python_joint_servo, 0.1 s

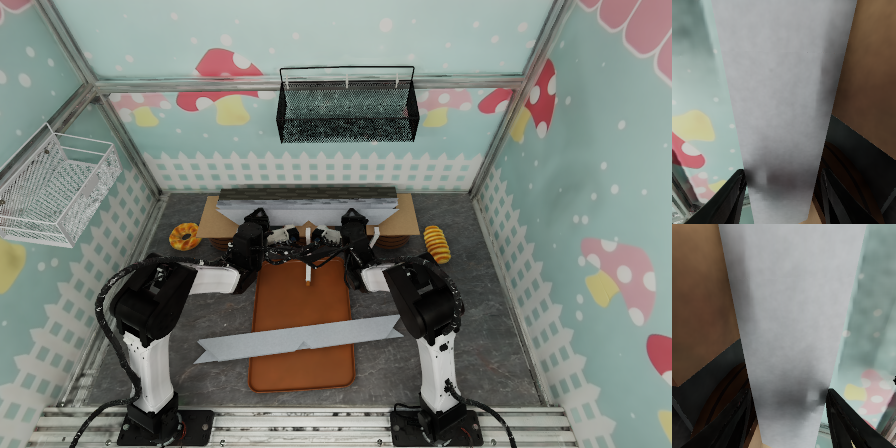R joints 26 117 61 42 24 -83, 522 -124 120, 97 2 -24, 24 0 97, 59. L joints -25 117 59 43 -25 84, 520 144 120, 97 3 -24, -24 0 -97, 59. Camera -119 -75 894, 63 0 -78, 0 -100 0
right.servo_j([0.449, 2.048, 1.065, 0.732, 0.423, -1.448])
right.gripper.move(0.059)
left.servo_j([-0.442, 2.033, 1.030, 0.748, -0.434, 1.467])
left.gripper.move(0.059)

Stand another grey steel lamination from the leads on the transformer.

right.servo_j([0.445, 2.089, 1.097, 0.820, 0.428, -1.490])
right.gripper.move(0.054)
left.servo_j([-0.435, 2.066, 1.042, 0.856, -0.436, 1.509])
left.gripper.move(0.054)
